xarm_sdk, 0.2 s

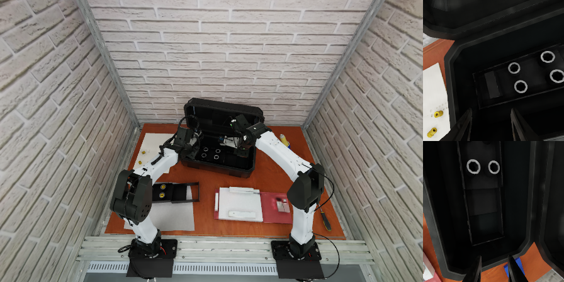R 406 -76 188, 39 6 -92, 90 -24 37, 27. L 444 163 150, 65 -18 -74, -44 -88 -17, 44. Camera -118 60 895, 63 0 -78, 1 -100 1
right.set_servo_cartesian([406.2, -76.4, 188.4, 158.3, -8.6, 78.4])
right.set_gripper_position(246)
left.set_servo_cartesian([444.0, 162.6, 149.7, -166.7, -40.8, -35.2])
left.set_gripper_position(396)

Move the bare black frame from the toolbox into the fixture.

right.set_servo_cartesian([376.5, -83.2, 145.4, 173.2, -5.9, 78.6])
right.set_gripper_position(254)
left.set_servo_cartesian([462.2, 163.6, 145.2, -183.6, -40.6, -13.6])
left.set_gripper_position(402)
